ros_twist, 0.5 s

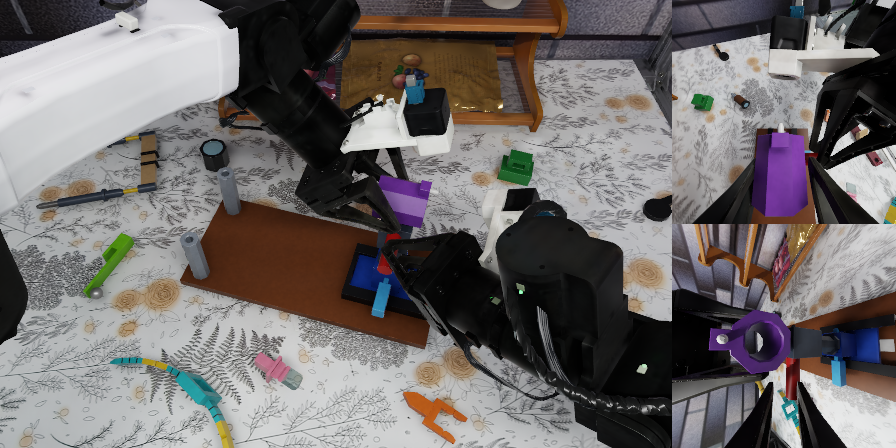R 251 -69 148, 71 56 -43, -14 -49 -86, 25. L 303 -62 172, -21 -67 -71, -96 29 1, 53. Camera -30 4 590, 59 -2 -81, -2 -100 1

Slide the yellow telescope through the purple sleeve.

right_twist: {linear: {x: -0.036, y: -0.049, z: 0.031}, angular: {x: -0.04, y: 0.01, z: -0.05}}
right_gripper: {position: 0.025}
left_twist: {linear: {x: 0.008, y: 0.023, z: 0.024}, angular: {x: 0.00, y: 0.00, z: 0.00}}
left_gripper: {position: 0.053}
